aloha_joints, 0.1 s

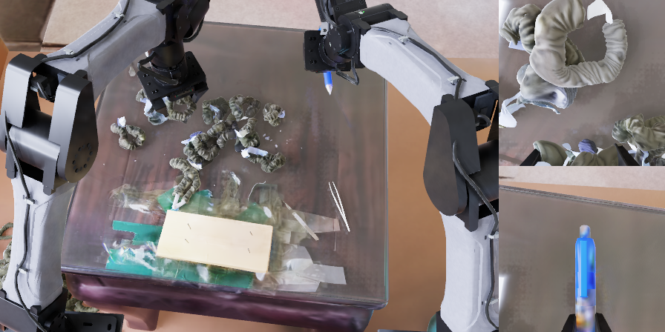R joints 24 124 104 -38 9 15, 505 -114 96, 51 6 -86, 11 -99 -1, 15. L joints -21 130 112 -72 1 -52, 412 153 59, -1 0 -100, 51 -86 -1, 54. Camera -88 -7 843, 44 3 -90, 5 -100 0
[-0.368, 2.275, 1.960, -1.259, 0.012, -0.909, 0.58, 0.412, 2.171, 1.808, -0.671, 0.162, 0.257, 0.16]

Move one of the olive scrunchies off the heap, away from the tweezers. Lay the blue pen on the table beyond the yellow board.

[-0.367, 2.236, 1.989, -1.325, 0.012, -0.908, 0.53, 0.412, 2.171, 1.808, -0.671, 0.162, 0.257, 0.12]
